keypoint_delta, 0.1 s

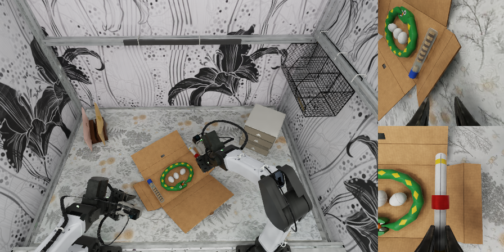R 57 833 475, -30 87 40, 80 0 59, 13. L -233 854 305, 53 75 40, -23 58 -78, 33. Camera 910, 0 78 63, 100 0 0

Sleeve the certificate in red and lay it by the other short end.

R500500500510501508488501492 L500504501493506495496503503
